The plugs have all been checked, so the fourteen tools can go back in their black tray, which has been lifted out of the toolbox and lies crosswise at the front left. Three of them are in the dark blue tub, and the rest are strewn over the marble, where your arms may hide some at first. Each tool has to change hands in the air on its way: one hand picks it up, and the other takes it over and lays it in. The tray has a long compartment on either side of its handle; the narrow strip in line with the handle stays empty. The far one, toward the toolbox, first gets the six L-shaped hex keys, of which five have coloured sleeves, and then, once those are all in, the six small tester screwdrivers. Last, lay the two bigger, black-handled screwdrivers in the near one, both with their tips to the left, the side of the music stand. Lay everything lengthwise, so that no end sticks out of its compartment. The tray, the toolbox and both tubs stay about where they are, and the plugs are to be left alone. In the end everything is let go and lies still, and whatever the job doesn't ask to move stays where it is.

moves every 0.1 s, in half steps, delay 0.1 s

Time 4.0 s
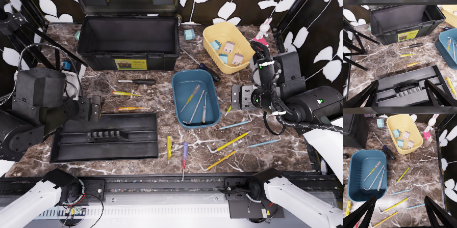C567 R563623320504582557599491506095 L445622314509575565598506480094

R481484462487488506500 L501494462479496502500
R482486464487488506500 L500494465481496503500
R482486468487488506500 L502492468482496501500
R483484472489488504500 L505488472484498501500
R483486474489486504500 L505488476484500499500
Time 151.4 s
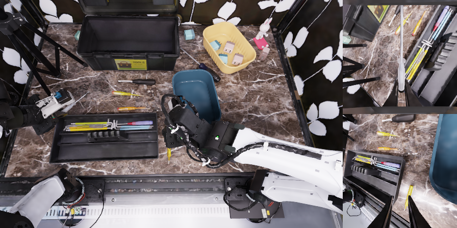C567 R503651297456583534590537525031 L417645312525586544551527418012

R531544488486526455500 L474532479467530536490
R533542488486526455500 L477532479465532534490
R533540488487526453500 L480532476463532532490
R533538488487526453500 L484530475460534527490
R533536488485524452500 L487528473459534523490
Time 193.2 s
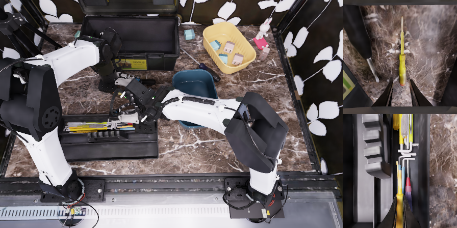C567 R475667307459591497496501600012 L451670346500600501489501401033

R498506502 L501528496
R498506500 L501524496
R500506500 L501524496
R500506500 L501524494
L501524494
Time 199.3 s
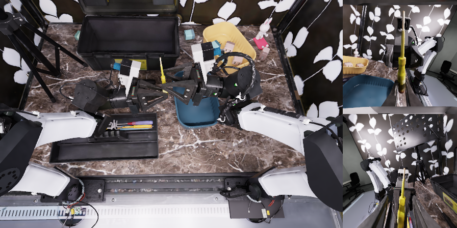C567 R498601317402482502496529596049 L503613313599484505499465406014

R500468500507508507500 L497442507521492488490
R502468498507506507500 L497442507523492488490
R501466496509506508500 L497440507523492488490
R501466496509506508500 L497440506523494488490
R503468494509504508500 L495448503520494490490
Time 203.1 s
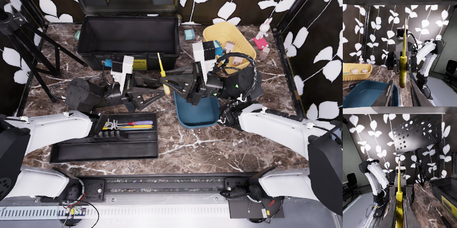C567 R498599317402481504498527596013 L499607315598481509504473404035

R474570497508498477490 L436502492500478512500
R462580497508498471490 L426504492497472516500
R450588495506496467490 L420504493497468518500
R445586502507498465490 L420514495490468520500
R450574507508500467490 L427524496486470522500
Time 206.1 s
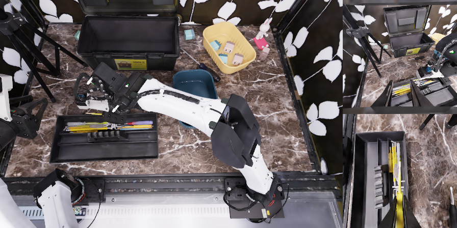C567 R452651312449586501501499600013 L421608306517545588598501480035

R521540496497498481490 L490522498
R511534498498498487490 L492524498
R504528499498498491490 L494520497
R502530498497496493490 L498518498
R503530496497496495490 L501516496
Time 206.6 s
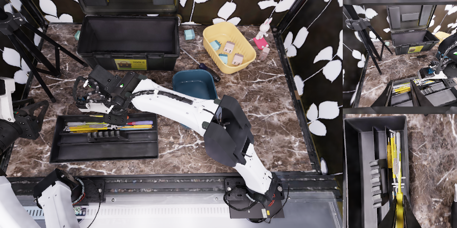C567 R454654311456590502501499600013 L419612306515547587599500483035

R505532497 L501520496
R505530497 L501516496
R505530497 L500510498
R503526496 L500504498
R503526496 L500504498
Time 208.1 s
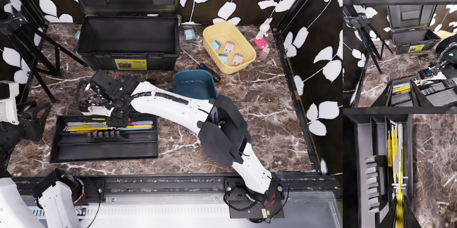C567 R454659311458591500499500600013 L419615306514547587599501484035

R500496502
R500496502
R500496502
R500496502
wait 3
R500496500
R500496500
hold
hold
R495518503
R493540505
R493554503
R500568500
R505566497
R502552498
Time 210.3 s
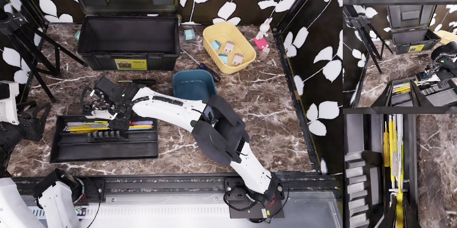C567 R453667311457590500499499600013 L419615306514547587599501483035

R507524497498500498509
R507524497498500498507
R505522497
R502518498
R502512498
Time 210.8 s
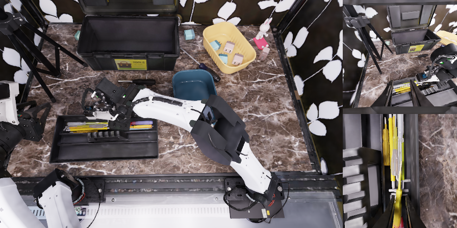C567 R454669311457590500499499600022 L419615306514547587599501483035

R502510498
R507476503 L500500500500500500540
R513442509502500498500 L500500500500500500540
R511440508 L500500500500500500538
R516420525506500499522 L500500500500500500519
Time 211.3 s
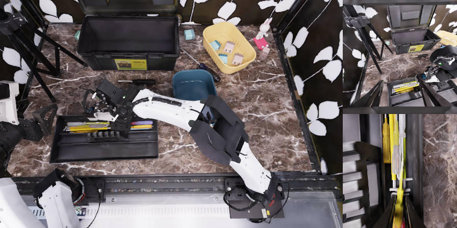C567 R455669310459591499499501600022 L419615306514547587599501483078

R524406543508502500522 L500500500500500500510
R533390559511502498512
R529406548510502500500
R538418558513502498500
R548434560511500494500
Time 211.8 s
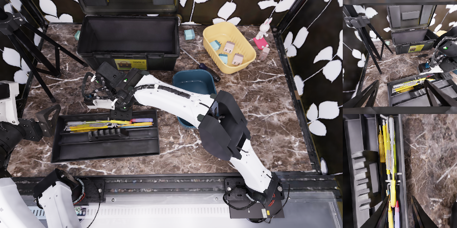C567 R458660318460592500500499600044 L419615306514547587599501483092

R550428571513500494500
R540436558513500496500
R546458558511500494500
R552478557510500490500
R551476563510500490500
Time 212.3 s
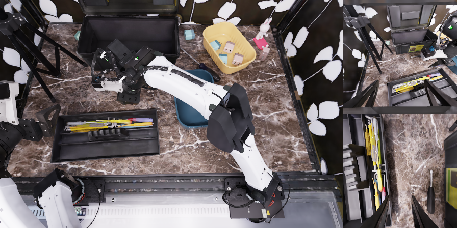C567 R465651330461592505502495600044 L419615306514547587599501483092

R553482573512500490500
R560490579512500488500
R552498557510500488500
R547500554510500488500
R542500555512498488500
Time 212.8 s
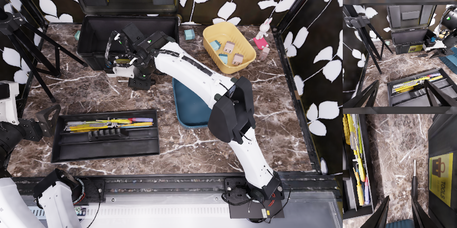C567 R474650343464593511503490599044 L419615306514547587599501483092

R539502560514500488500
R540506558514500488500
R542508557514502488500
R537506554516502489500
R523498539514500490500
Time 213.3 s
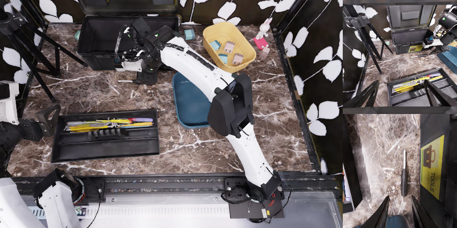C567 R480653353469594516503484599044 L419615306514547587599501483092

R514502531514500492500
R511506527516502493500
R512504523514502492500
R511508516509502494500
R508500514509502496500
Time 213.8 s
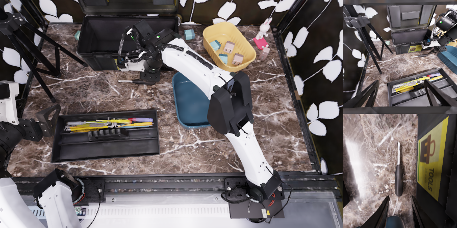C567 R482657357472594520503480598044 L419615306514547587599501483092

R506506509507500497500
R509504506507500497500
R509500506507500497500
R507494505508502500500
R507488507508502500500
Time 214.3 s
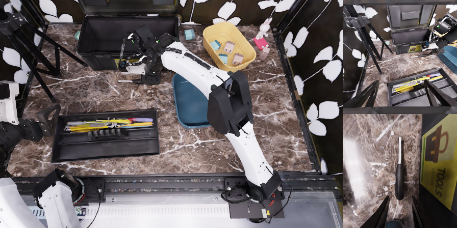C567 R483662357474594520502480598044 L419615306514547587599501483092

R507480507508502500500
R502466511510500502500
R502464511510500502500
R504464509510502502500
R505466507508502502500
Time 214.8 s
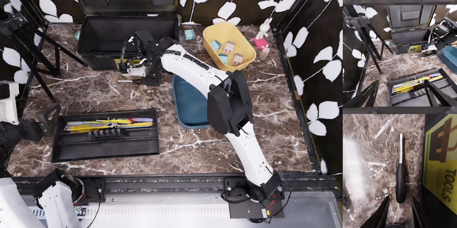C567 R483664357474594520502479598044 L419615306514547587599501483092

R505464507508502500500
R505460507508500502500
R503462507508500502500
R501468504
R502484502
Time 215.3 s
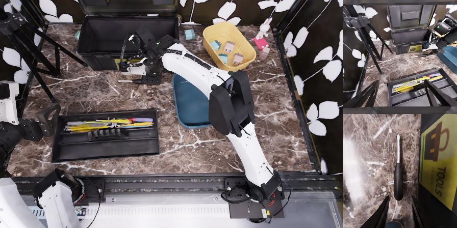C567 R483661357474594523502476597044 L419615306514547587599501483092

hold
R500506498
R500506500
R498506500
R498504502
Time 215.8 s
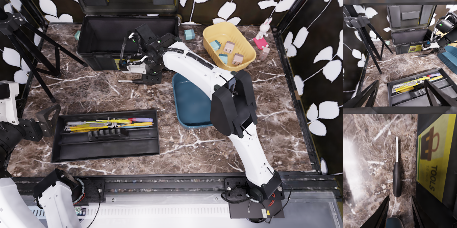C567 R483659357474593524502476597044 L419615306514547587599501483092

R498504502
R498506502
R500510500
R500510500
R500510500
R500510500
R500508500
R500508498
R500508498
R500508498
R501530506498498500500
R502552513498496500500
R504566511
R507572503
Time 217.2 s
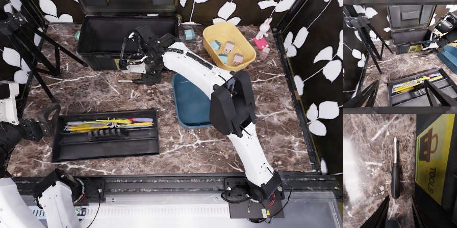C567 R483661359473593525502474597044 L419615306514547587599501483092

R505558497
R498540498
R496528499
R497526495
R499522494
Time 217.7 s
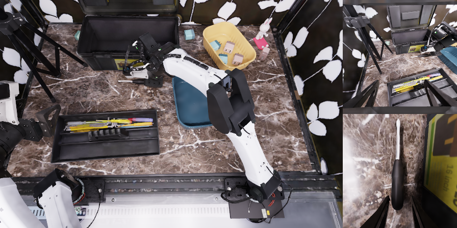C567 R484670359474593524501475597044 L419615306514547587599501483092

R499516494
R497508495
R499508496
R499508494
R499508494
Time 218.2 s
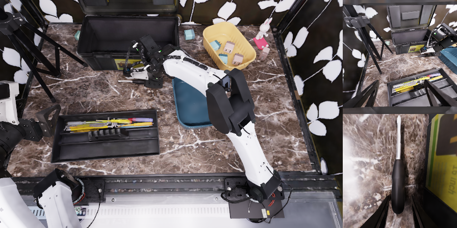C567 R484671359474593525501475597044 L419615306514547587599501483092

R501508494
R501508494
R501506496
R501506496
R501506496498498500460
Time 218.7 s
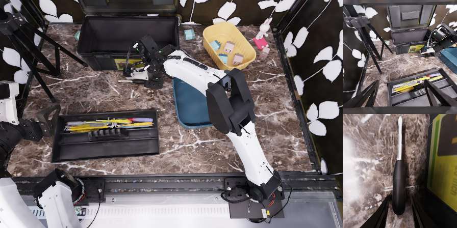C567 R484671359473593524501475597044 L419615306514547587599501483092

R501504496498498500460
R500502498500500500475
R500502498500500498475
R502502498500500498475
R502474488 L515494507509506506500
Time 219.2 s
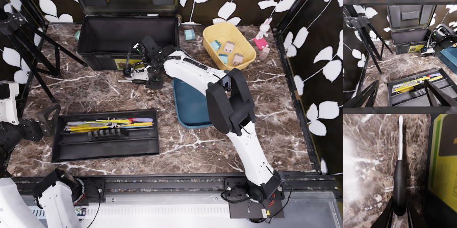C567 R484672359472593524501476597026 L419615306514547587599501483092

R504444478 L528488512518514512500
R505434476 L530486514520516514500
R506408469495504503490 L535484519523516517500
R501384464492508509490 L543484522527516517500
R491378472495508513490 L537488519524510515500
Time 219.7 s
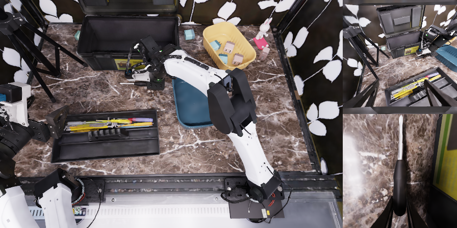C567 R487671355476595519500481598026 L427614307523540589595509471092

R487374473489512524490 L539482522529508518500
R487378471481518533490 L542480526533506519500
R497388465472522538490 L558480525537510521500
R503392462470526539490 L558474527541508520500
R513398462468528541490 L551468532545502519500
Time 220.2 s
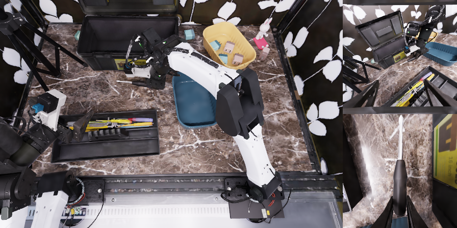C567 R486660348468594508509495599026 L443616308540530587585524452092

R516404456464528540490 L549466534548500517500
R513406456463528542490 L552462534550500518500
R508408457463526542490 L554458535550502518500
R506408456463526542490 L556462535550504518500
R503406462465526542490 L557462533552508516500
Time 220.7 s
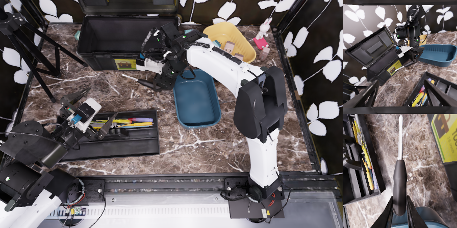C567 R493653341452587492526523594026 L460617310552518584571545446092

R503406462467526545490 L558460527554512514500
R503406464467526545490 L559456521555516512500
R505406464467526545490 L558452517555518512500
R502404468469526545490 L557450513555522511500
R504406468469524547490 L558454507555526511500
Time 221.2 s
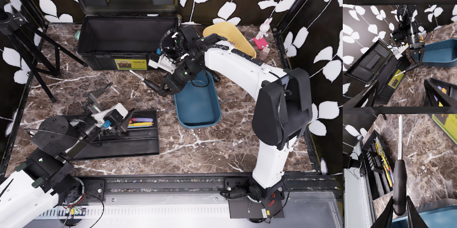C567 R497646332435573481536552578026 L472619315560509579556566450092

R504406468469524547490 L557458503553528512500
R504406470469524547490 L553460500553530512500
R506404471469524545490 L551460500553532512500
R505402472469524545490 L547460497553532512500
R505402474471524545490 L543460498553532512500
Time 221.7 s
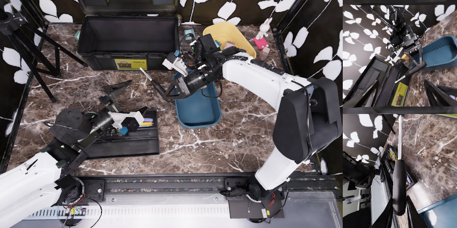C567 R502640325419554479536576554026 L483621317574503567536582456092

R505400474471524547490 L541458500553532512500
R506400477471522547490 L540454502555532512500
R506396479471522547490 L538456503553532512500
R506392481473522546490 L536462501552532514500
R504390478475522546490 L535468500550532516500
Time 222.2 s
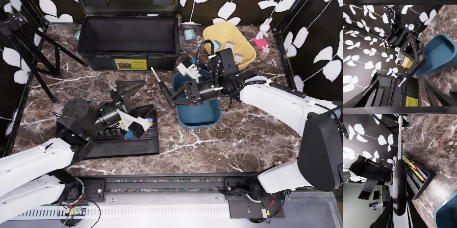C567 R505633317406532484527593525026 L490621318586500551518594471092

R504386478477520546490 L533474500548532517500
R500396492489514537490 L523476498537524511500
R493398495491514537490 L520482502534522513500
R487404493491518537490 L519488506534524515500
R485422491496514530490 L520486514526518513500
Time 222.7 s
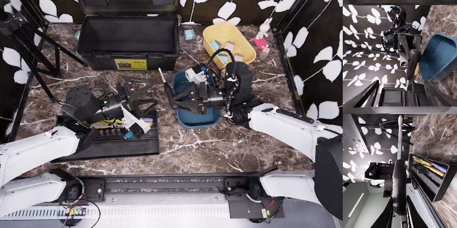C567 R506626312401512493512599499026 L495618318594498534505600491092

R478428496506510523490 L520486514515510509500
R475422505517508519490 L520486510507506503500
R476430508517508516490 L524488511
R474436507516506511490 L526486513
R474434509516506511490 L529482510
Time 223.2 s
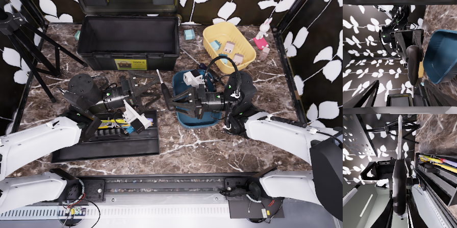C567 R503622310400505496505600492026 L498616320596499528501600501092

R480434510518506512490 L521486508
R486440512519506510490 L514492511
R491444513519506510490 L508498512498494502500
R492446511519506510490 L508496512498494500500
R492444509519504510490 L508494512498494500500
